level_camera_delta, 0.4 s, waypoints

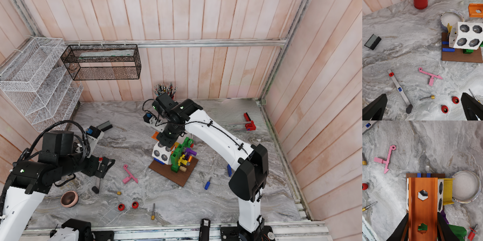R -67 649 428, -33 92 19, 49 0 87, 33. L -293 618 338, 30 74 60, 89 0 -45, 100. Camera 858, 0 77 63, 100 1 0

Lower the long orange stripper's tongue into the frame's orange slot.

R506505499500501501484 L500500500500500500500
